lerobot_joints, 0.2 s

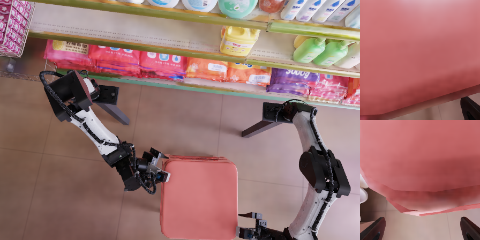R joints 172 142 113 -53 45 85, -478 -236 189, -1 71 -70, 99 -7 -9, 94. L joints -143 112 58 -2 -33 -26, -288 86 188, -4 -72 -69, -96 22 -17, 94. Camera -273 24 1147, 20 1 -98, 11 -99 1
{"right_j1.pos": 172.4, "right_j2.pos": 141.7, "right_j3.pos": 112.8, "right_j4.pos": -52.7, "right_j5.pos": 44.9, "right_j6.pos": 85.2, "right_grip.pos": 100, "left_j1.pos": -142.7, "left_j2.pos": 111.7, "left_j3.pos": 57.9, "left_j4.pos": -2.2, "left_j5.pos": -33.1, "left_j6.pos": -25.6, "left_grip.pos": 100}

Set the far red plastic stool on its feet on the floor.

{"right_j1.pos": 170.3, "right_j2.pos": 144.0, "right_j3.pos": 115.2, "right_j4.pos": -53.6, "right_j5.pos": 44.0, "right_j6.pos": 88.1, "right_grip.pos": 100, "left_j1.pos": -140.6, "left_j2.pos": 113.3, "left_j3.pos": 58.0, "left_j4.pos": -0.9, "left_j5.pos": -32.3, "left_j6.pos": -24.5, "left_grip.pos": 100}
